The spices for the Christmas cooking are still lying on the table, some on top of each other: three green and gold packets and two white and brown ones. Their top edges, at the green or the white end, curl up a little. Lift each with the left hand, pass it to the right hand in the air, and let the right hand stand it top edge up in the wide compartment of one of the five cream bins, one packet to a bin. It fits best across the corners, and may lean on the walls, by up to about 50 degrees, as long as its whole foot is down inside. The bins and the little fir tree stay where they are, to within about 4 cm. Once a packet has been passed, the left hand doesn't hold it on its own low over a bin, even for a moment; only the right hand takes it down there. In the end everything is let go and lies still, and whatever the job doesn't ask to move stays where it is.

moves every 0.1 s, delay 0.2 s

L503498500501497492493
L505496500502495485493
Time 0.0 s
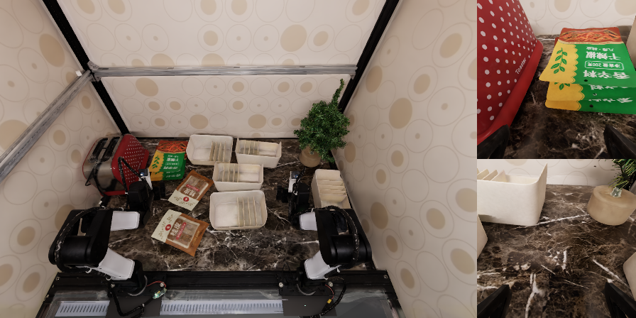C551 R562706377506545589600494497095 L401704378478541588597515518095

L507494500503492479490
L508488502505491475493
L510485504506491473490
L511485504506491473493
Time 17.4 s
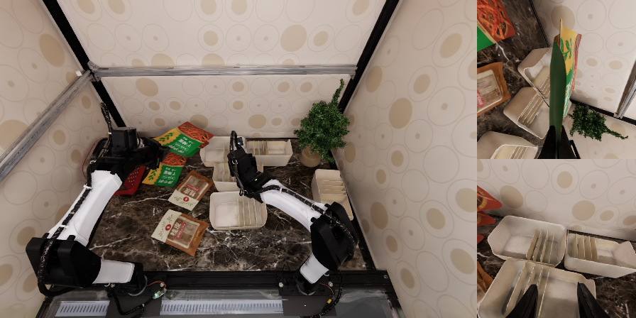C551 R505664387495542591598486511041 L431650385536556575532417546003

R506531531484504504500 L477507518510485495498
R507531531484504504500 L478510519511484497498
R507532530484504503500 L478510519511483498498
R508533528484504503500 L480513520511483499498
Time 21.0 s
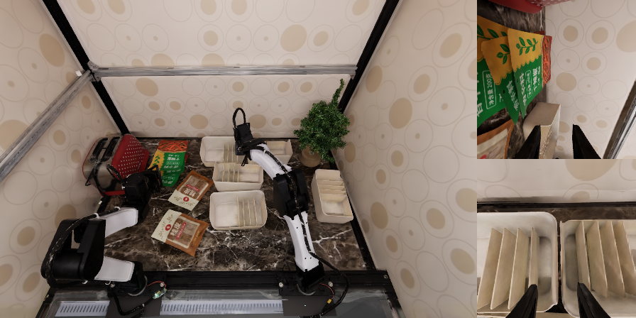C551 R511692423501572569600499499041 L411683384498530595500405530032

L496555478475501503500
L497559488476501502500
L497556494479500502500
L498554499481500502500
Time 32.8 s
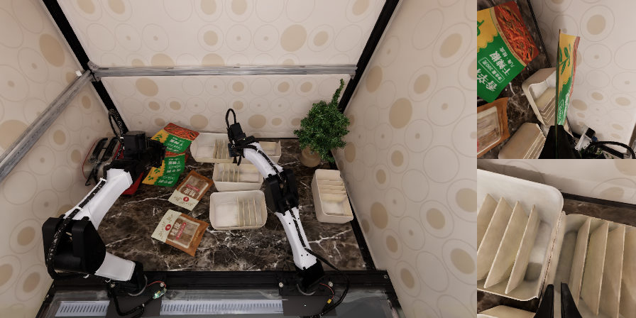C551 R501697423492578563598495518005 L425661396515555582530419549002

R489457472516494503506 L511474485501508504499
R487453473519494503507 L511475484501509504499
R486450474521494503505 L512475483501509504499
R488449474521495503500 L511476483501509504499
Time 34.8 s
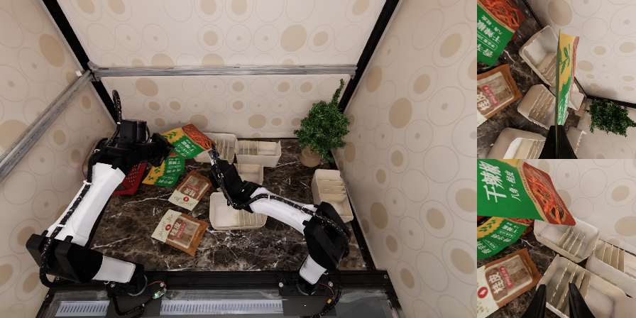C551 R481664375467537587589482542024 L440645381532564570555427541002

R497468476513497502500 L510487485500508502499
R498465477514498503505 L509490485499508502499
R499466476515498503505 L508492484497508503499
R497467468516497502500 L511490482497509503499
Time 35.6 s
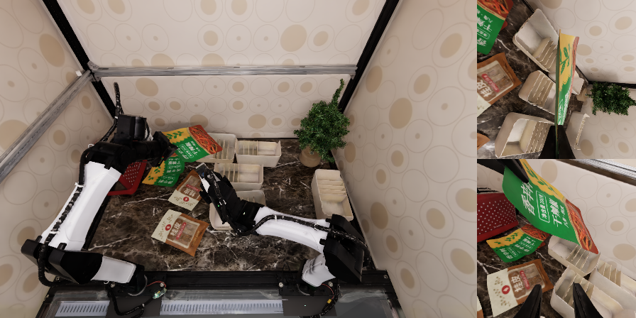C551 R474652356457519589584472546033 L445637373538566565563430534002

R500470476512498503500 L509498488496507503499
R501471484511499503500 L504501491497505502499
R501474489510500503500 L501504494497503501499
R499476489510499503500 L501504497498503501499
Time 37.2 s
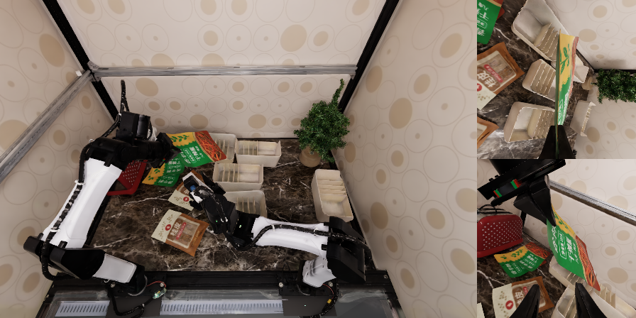C551 R468642346452503588581463545037 L449637369542570558568434531002

R500487504503499503500
R500489503502500503500
R500491501
R500495500
hold
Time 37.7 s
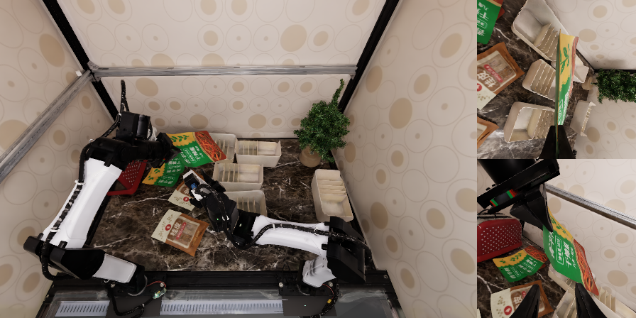C551 R468640347452500588582464545037 L449637369542570558568434531002

hold
hold
R496501503503501493500
R492501505507502485500
R489501508510502480500
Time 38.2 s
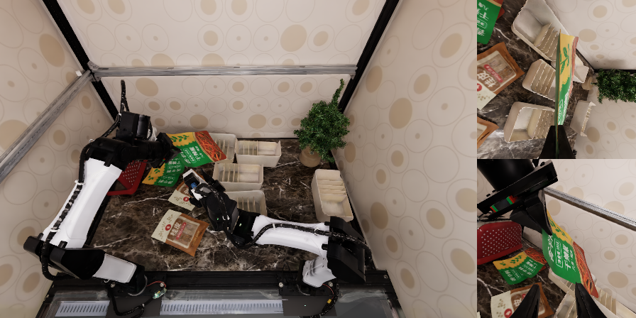C551 R467639347452499588582464545037 L449637369542570558568434531002

R489504509511503477500
R490504510511503477500
R489503510510503479500
R489502515507502484494
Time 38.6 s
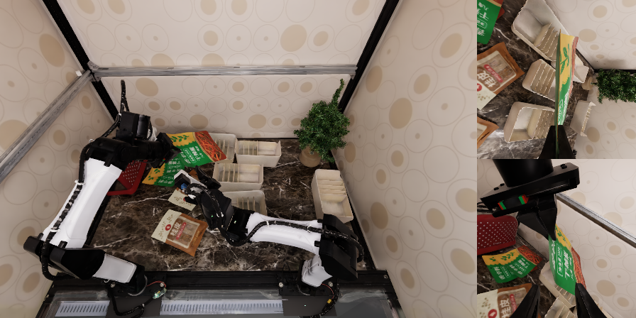C551 R463638350452499588575448540037 L449637369542570558568434531002

R489502519504502489494
R490504523502502493487
R489506523500501495491
R490508516500500496487
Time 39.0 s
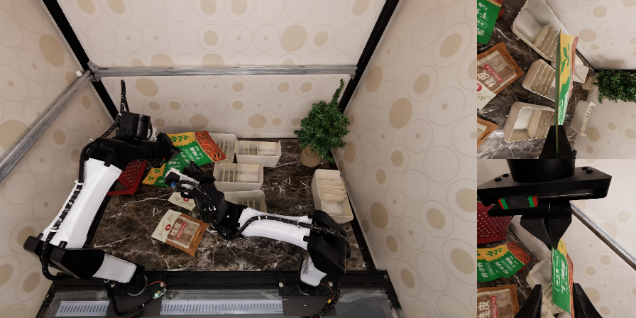C551 R460637355454498589569435533029 L449637369542570558568434531002

R493507509499499496492
R496506503499499497481
R498504501499499498485
R500502501
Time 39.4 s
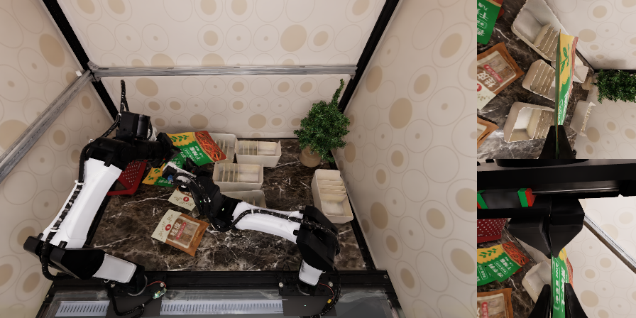C551 R457638360454498589567433533009 L449636369542570558568434531002

R501503501 L499502499
R501503502 L499502499
R501503501 L499502499
R501503501 L499502499499499501524
R501503501 L499502499499499501524
L498503499499499501517
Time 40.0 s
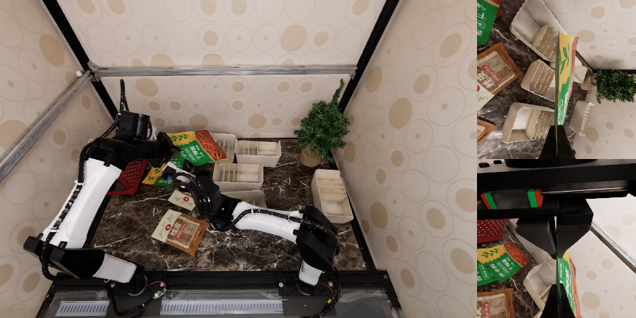C551 R457638360454499589566433534001 L449636370542569558568433531005

R500494499 L498506497
R500492498501500503500 L499506497
R500492498501500503500 L499506497
R500492498 L492495488497500500508
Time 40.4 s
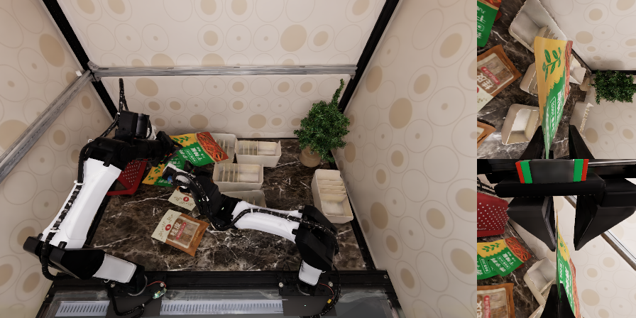C551 R457641361454502589564431535001 L449635370542569559568433530024

R501492499 L486485479497500500508
R501492500 L485481477
R516492498501504506500 L483485476499502500500
R531492496501508510500 L482496476498504499500
R546492495501512512500 L482505476496505499500
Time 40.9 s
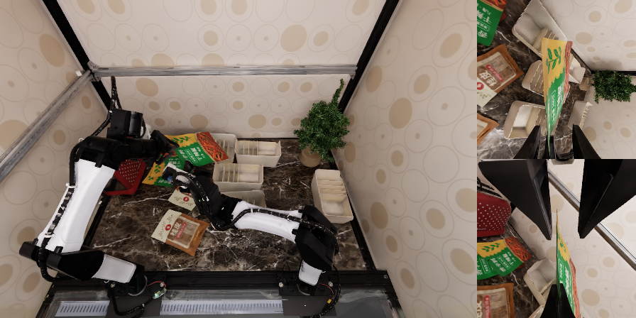C551 R457641361454502589564432534001 L446630366542568560567432531032

R541491495501510511500 L488510482495505499500
R543486495501511513500 L491523485495508498500
R545487495501512514500 L490536488495510497500
R552493494500514514500 L487544489495511496500
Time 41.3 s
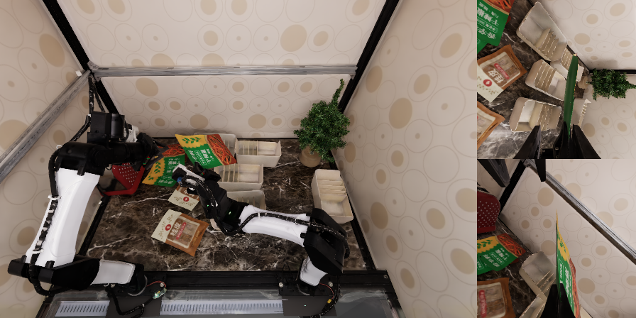C551 R466641359462499592571436529001 L440628361543567560566431530032

R541495495500511511500 L493528493499510496500
R541496495500511511500 L496523495501512494500
R544497494500511512500 L495525494502513494500
R550500493499512512500 L489534492501513493500
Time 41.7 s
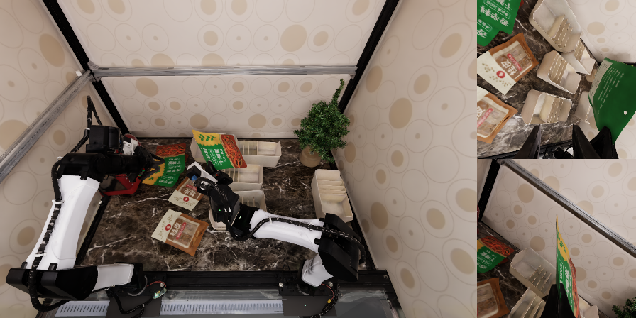C551 R478638357473495596581445520001 L435641357548570553566432531032

R541500496499510510500 L494526493501511494500
R541499496499511510500 L495524493502512494500
R543502496499511510500 L495525492503513493500
R549506494498512510500 L490533490501513492500
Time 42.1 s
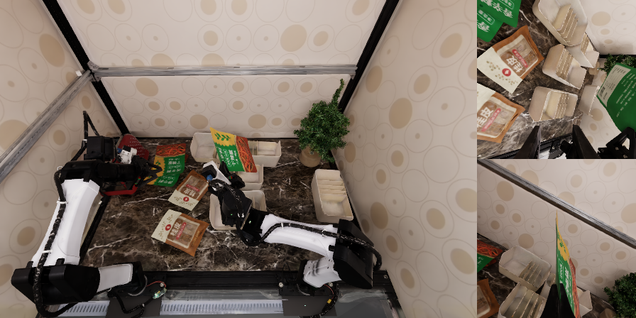C551 R490636356484492598588454510001 L430650356555569548565429528032

R539505496499510508500 L494526491500511494500
R539504495499511509500 L496526491500512493500
R540506495498510509500 L495531490499513492500
R547509494497512509500 L490541487497513491500
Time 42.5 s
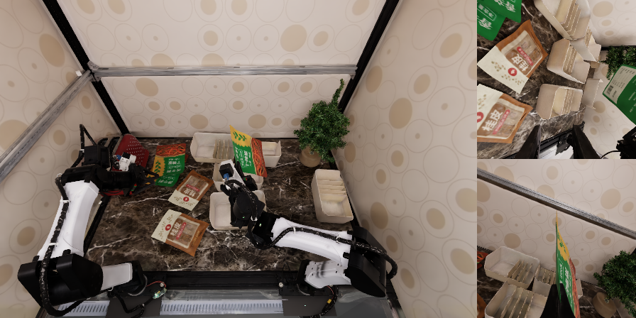C551 R502635354497491600593464500001 L425658354561566545564426521032

R538509496498509506500 L494532488496510492500
R537511495497509505500 L495530487498511491500
R536515495496509504500 L495529487499511490500
R542516495495511506500 L491537485497512489500
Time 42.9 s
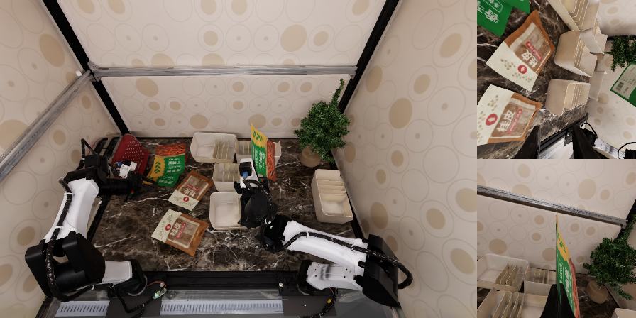C551 R515633352509491599597477489001 L421669352566564538563424517032

R533515496496509503500 L496530487496510490500
R533516496495509503500 L496527485497510490500
R534519496494508503500 L495527484499510490500
R541519495494510504500 L492534483497510488500
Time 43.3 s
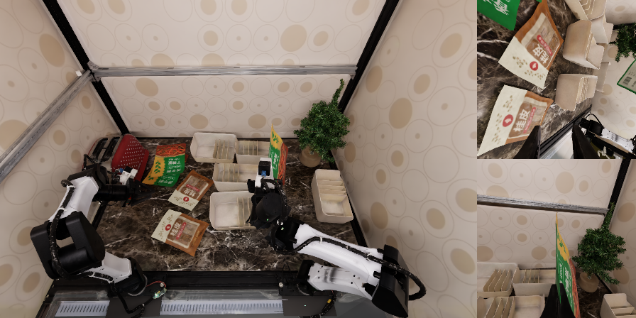C551 R527631350521492597597488478001 L416679351572562532562422512032

R531519496495508502500 L497527485496508489500
R530520496494508501500 L498525485496508489500
R531522497493508501500 L496524484497508489500
R539521496493510503500 L492531483495508488500
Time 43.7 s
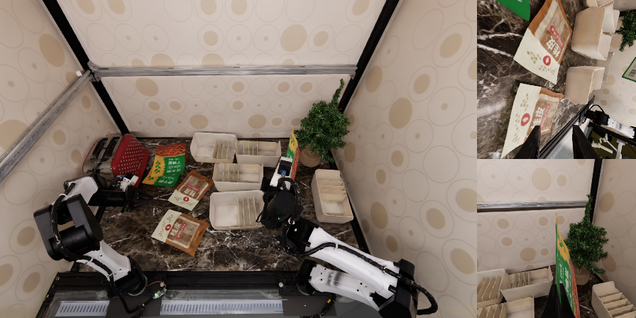C551 R539631348532495595595499468001 L411689349577559525559420507032

R531518496494507502500 L496523484495506490500
R530515496494507504500 L500519486496506492500
R532512496494508505500 L502516487497505493500
R540510495494510507500 L501522487495504491500
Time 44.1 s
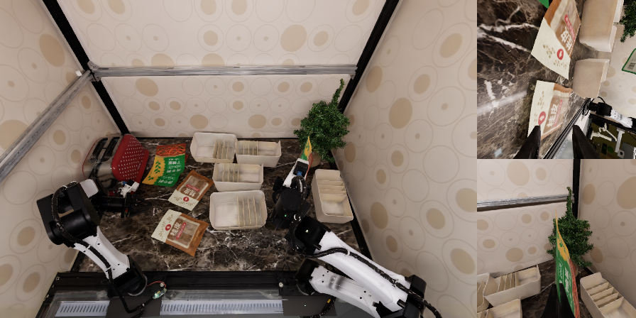C551 R550633347542499591591504458000 L408699347581555520555417504032

R530511495495506505500 L501518488494503492500
R529513495494506505500 L504516490495502493500
R531515496493506506500 L507514491495501494500
R539512495494508508500 L508517492495500494500
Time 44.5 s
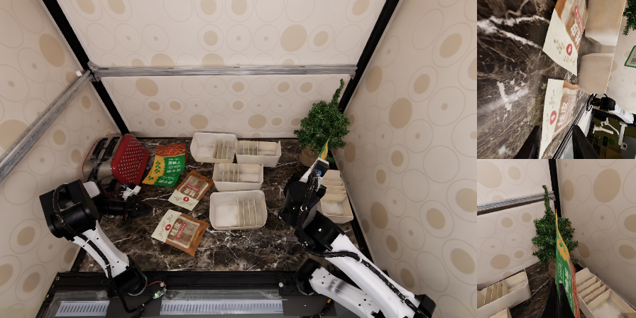C551 R562632345552504585584513448000 L407705345583553516553415501032

R529511495494506507500 L509514490493499493500
R527514496494504507500 L509508491493499493500
R529512495494505509500 L508502492494499494500
R537511494495507510500 L508500491493499493500
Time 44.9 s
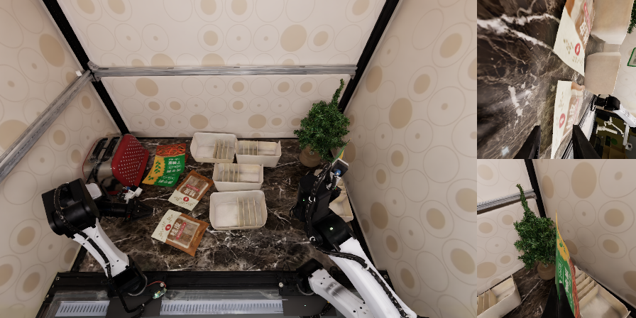C551 R573633344560510579577519439000 L406710345583553516554416499032

R527510495495505508500 L509499491493499493500
R520511497496503508500 L509499490492499493500
R515512498495501507500 L509498491493499493500
R516510499496502507500 L506497493494499494500
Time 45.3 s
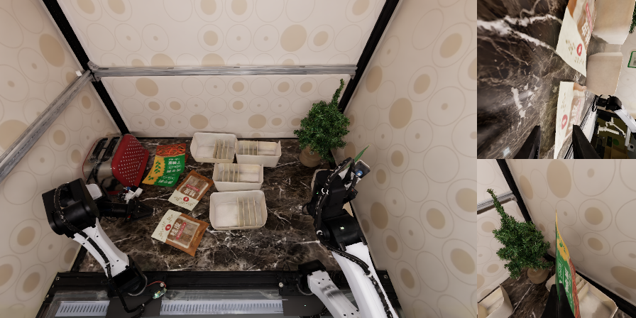C551 R585632341567516573569525432000 L407711345583553516554416499032

R515509498496502506500 L505496496496499496500
R511508500497501505500 L503496499499499497500
R508508500497501505500 L502497500
R507507500497501504500
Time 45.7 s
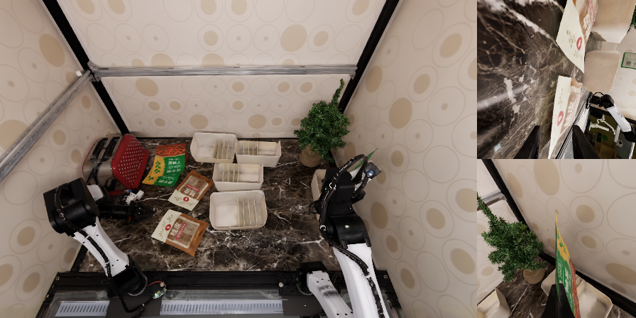C551 R591633340569521570564528428000 L408711343585550513550414505032

R507506500498501504500
R508506499498501504500
R508505498498502504500
R504504499498501503500
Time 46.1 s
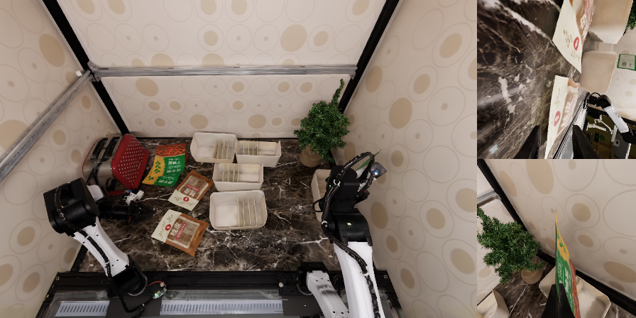C551 R594634340569524568562529427000 L409710343586549514549413505032

R501504500
R500505499
R500505499
R501504498
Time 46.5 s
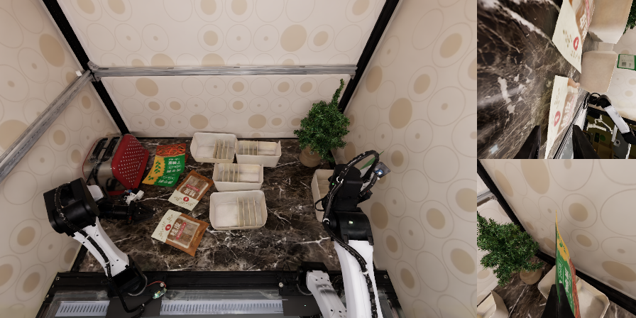C551 R595634340570526567560530426000 L409710343586549514549413505032

R501504498
R501504499
R500502499
hold
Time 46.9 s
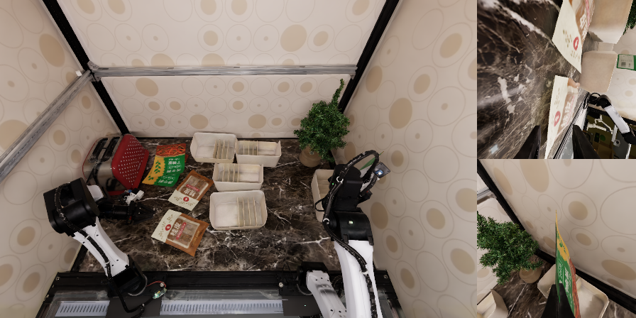C551 R595635340569527567560530426000 L409710343586549514549413505032

hold
hold
hold
hold
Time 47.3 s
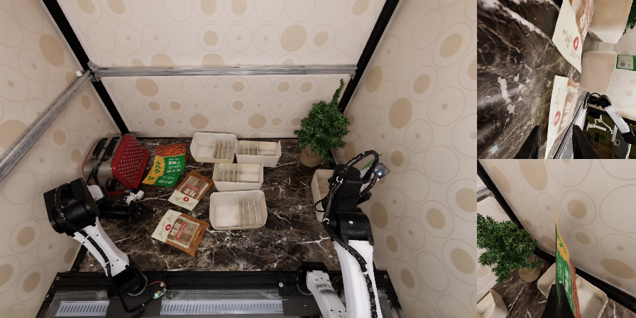C551 R595635340569527567560529426000 L409710343586549514549413505032

R501503500503503500500 L501507501
R502507500506506500500 L502513501502500502500
R503519500506506499500 L505517500501499501500
R502532501504505499500 L507518499
R502538500503504499500 L510516501499498500500
R502535499504503499500 L513513503498497499500
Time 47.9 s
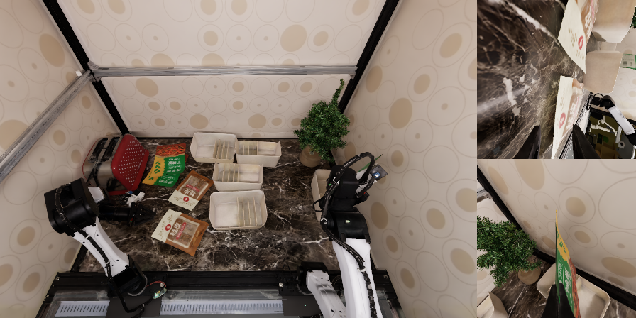C551 R595639341571527565558531424000 L409713342585550515550413503032

R503533499505503499500 L516510506498497499500
R504534499505504498500 L518506508499497499500
R503533501503504497500 L519503510
R502532503502505496500 L519502510
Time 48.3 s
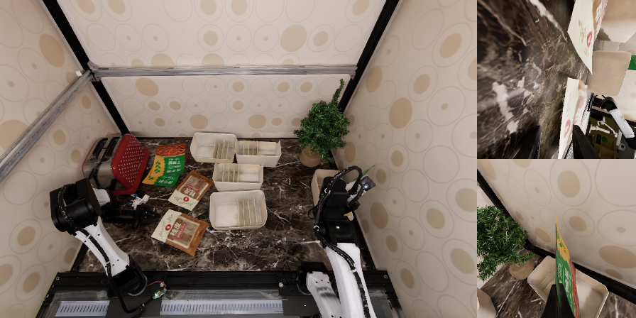C551 R595653340572527564557530423000 L414716341586549515549413506032

R496531508498503495500 L519502507501500503500
R491532513495501494500 L520501504501501502500
R491528512494501494500 L513501503501501502494
R494524508494501495500 L506501504501500502494
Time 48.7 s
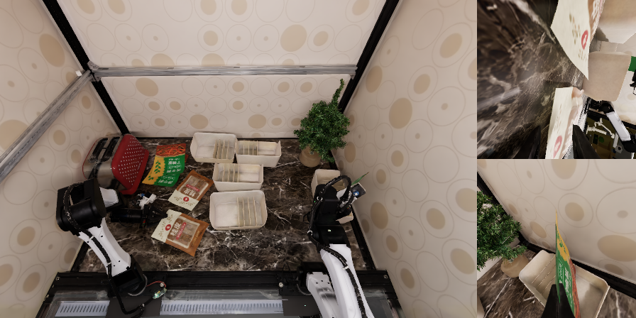C551 R595663342573527563556528422000 L422716342587548514548412506032

R498515502497502495500 L500500505501499502470
R499509500499502496500 L499499505501499501473
R500508499499502497532 L499498504501499501490
R500507499498501497532 L498501502
